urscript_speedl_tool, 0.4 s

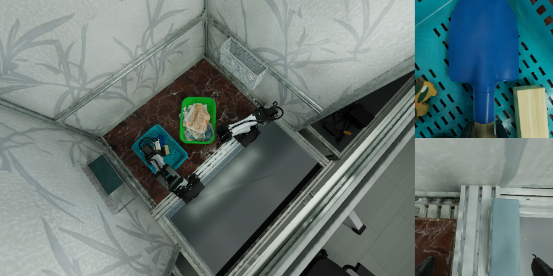R 439 1171 479, 44 76 48, 71 3 -70, 83. L -357 1276 215, -6 91 40, 98 -2 20, 18. Camera 1302, 0 97 24, 100 0 0

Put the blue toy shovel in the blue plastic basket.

speedl(in_tool([0.001, 0.039, 0.009, -0.11, -0.02, 0.09]), a=5) # right
rq_move(26) # right
speedl(in_tool([0.003, -0.002, -0.004, 0.01, 0.01, 0.00]), a=5) # left
rq_move(255) # left
